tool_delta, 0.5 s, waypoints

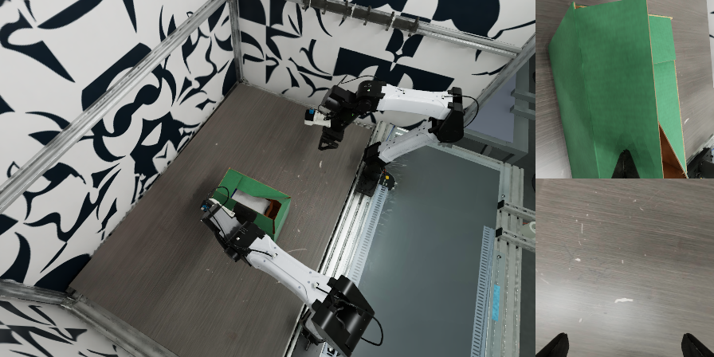R 208 784 624, -33 94 10, 28 0 96, 84. L -79 767 322, -1 71 70, 49 -61 63, 0. Camera 944, 0 87 50, 100 0 0

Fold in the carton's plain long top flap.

R500500500500500500499 L488508538500503498500
